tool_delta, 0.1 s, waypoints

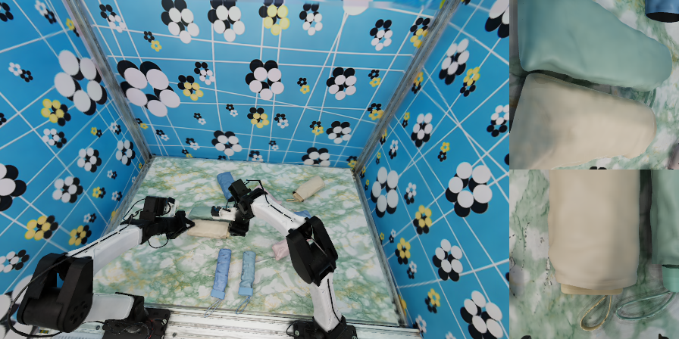R -66 798 409, -36 93 7, 11 -3 99, 70. L -236 788 407, 56 72 41, 71 -68 21, 0. Camera 874, 1 74 67, 100 -2 0

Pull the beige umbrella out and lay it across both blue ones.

R503498506505505499501 L499499500500500500500
